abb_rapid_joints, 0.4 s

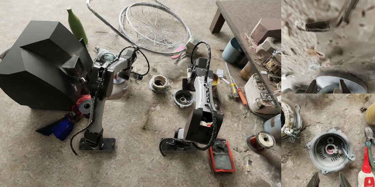R joints -13 76 64 -58 -4 -10, 283 -285 167, 34 -1 -94, -5 -100 -1, 31. L joints -20 130 101 -47 -13 89, 470 93 33, 29 13 -95, -92 32 -23, 34. Camera -196 -26 920, 51 1 -86, 1 -100 -1
T_ROB_R: MoveAbsJ [-13.4,75.7,63.6,-58.2,-4.0,-9.8], vmax, fine, tool0;
T_ROB_R: g_MoveTo 30.9;
T_ROB_L: MoveAbsJ [-20.4,130.2,101.1,-47.4,-12.8,88.8], vmax, fine, tool0;
T_ROB_L: g_MoveTo 33.9;

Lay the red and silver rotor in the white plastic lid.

T_ROB_R: g_MoveTo 30.6;
T_ROB_L: MoveAbsJ [-20.3,128.3,102.7,-53.5,-13.6,89.0], vmax, fine, tool0;
T_ROB_L: g_MoveTo 34.8;
